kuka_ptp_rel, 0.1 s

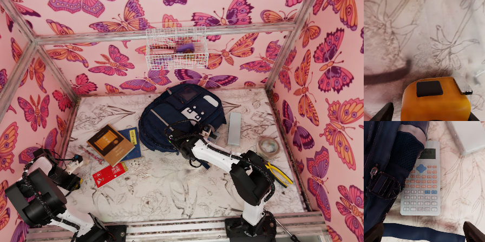R joints 42 104 74 -51 34 75, 328 -131 90, 46 -33 -83, -58 -82 0, 93. L joints 38 98 56 -48 0 63, 221 472 19, -1 0 -100, -44 -90 1, 71. Camera -96 -45 983, 54 -1 -84, -5 -100 -3

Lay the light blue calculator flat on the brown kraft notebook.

L: PTP_REL {A1 0.01, A2 -1.12, A3 1.69, A4 -2.65, A5 0.02, A6 -0.02}
L: GRIP(71.9)
